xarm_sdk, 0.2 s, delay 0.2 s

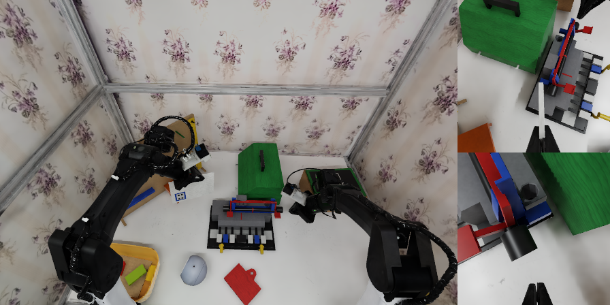R 384 -204 82, 22 52 -83, 90 -44 -4, 0. L 388 135 268, 27 -65 -71, -92 -38 1, 4. Camera -55 17 851, 69 4 -72, 5 -100 -1
right.set_servo_cartesian([384.0, -204.2, 82.2, -177.1, -34.1, 62.2])
right.set_gripper_position(0)
left.set_servo_cartesian([387.8, 135.0, 267.8, 179.6, -44.7, -67.2])
left.set_gripper_position(34)

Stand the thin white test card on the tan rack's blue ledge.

right.set_servo_cartesian([389.7, -197.7, 81.9, -180.0, -35.2, 65.8])
left.set_servo_cartesian([380.0, 260.4, 263.7, 175.8, -46.5, -56.1])
left.set_gripper_position(0)
